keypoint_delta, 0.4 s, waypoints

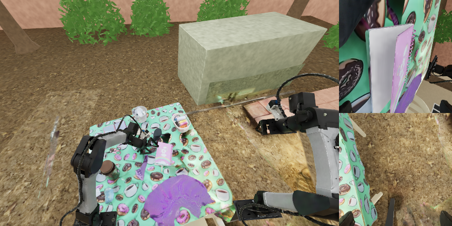R 447 552 381, -3 88 47, 100 0 6, 93. L -122 823 421, 82 56 -10, 56 -83 3, 93. Camera 875, -2 75 66, 100 2 0

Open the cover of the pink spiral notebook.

R500500500 L508497504505481494512496506
